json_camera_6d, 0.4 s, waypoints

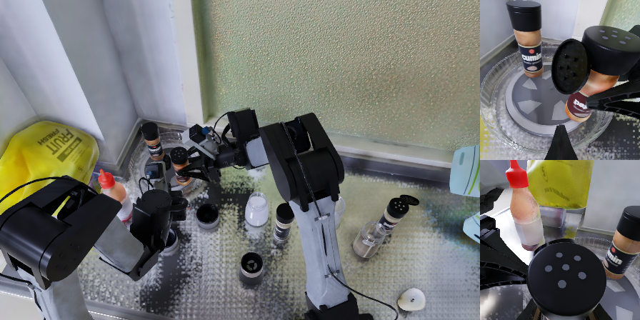R -142 15 905, -97 22 13, -10 -79 60, 38. L -172 66 893, 2 -52 85, 100 -6 -6, 0. Camera 805, 0 -60 -80
{"right": {"position": [-0.142, 0.015, 0.905], "rotation": [-0.241, -0.570, -0.785, -0.101, -0.790, 0.605], "gripper": 0.038}, "left": {"position": [-0.172, 0.066, 0.893], "rotation": [-0.088, -0.849, -0.521, 0.996, -0.064, -0.064], "gripper": 0.000}}

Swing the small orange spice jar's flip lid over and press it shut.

{"right": {"position": [-0.142, 0.015, 0.905], "rotation": [-0.241, -0.571, -0.785, -0.101, -0.789, 0.606], "gripper": 0.000}, "left": {"position": [-0.169, 0.048, 0.906], "rotation": [-0.086, -0.851, -0.518, 0.996, -0.061, -0.065], "gripper": 0.000}}
